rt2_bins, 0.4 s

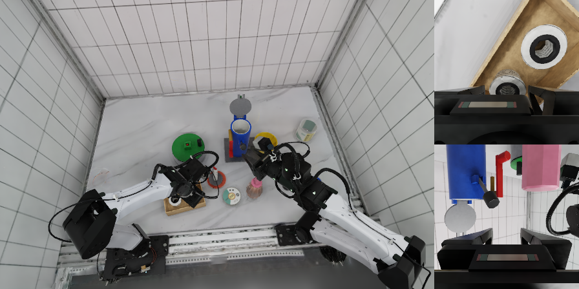R 239 -108 243, 74 62 -26, -64 77 0, 41. L 173 106 48, 13 -13 -98, 71 71 -1, 64. Camera -121 13 933, 50 -2 -86, -7 -100 -2

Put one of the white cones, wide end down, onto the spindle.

0 128 128 128 128 128 128 145 128 128 128 128 128 129 139
